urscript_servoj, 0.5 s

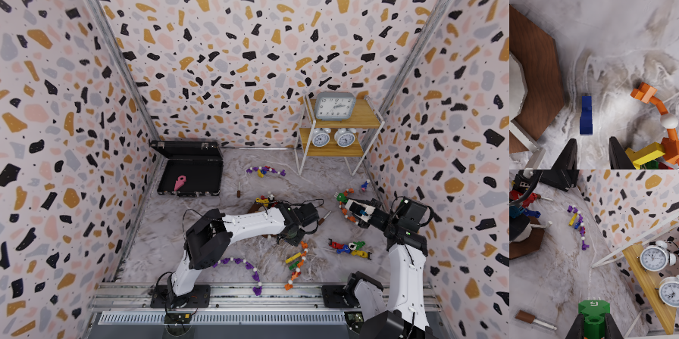R joints -30 48 40 -33 -59 -81, 255 -283 239, 76 55 -34, 61 -42 67, 15. L joints -66 117 92 -52 -6 -26, 197 -94 74, 19 -18 -96, -62 -78 3, 28. Camera -129 62 879, 64 -2 -77, 0 -100 2
servoj([-0.5197, 0.8374, 0.7034, -0.5792, -1.0357, -1.4173]) # right
rq_move(215) # right
servoj([-1.1513, 2.0474, 1.6143, -0.9000, -0.0975, -0.4624]) # left
rq_move(178) # left

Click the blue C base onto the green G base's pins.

rq_move(255) # right
servoj([-1.1522, 2.0513, 1.5907, -0.8922, -0.1336, -0.4508]) # left
rq_move(179) # left
